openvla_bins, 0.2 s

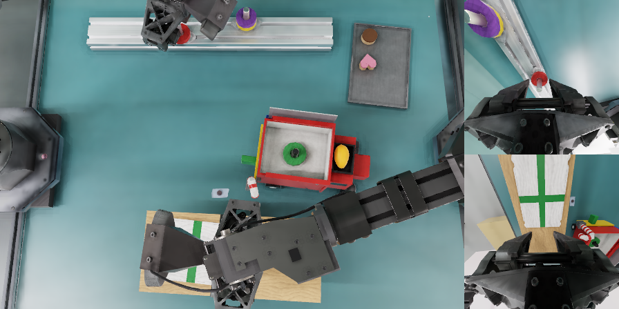R 11 158 643, 4 22 97, 12 -97 22, 53. L -106 -245 827, 4 23 97, -40 89 -20, 48. Camera 796, -4 -23 -97

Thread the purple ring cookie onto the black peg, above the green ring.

128 128 128 128 128 128 183 129 128 126 128 128 128 188
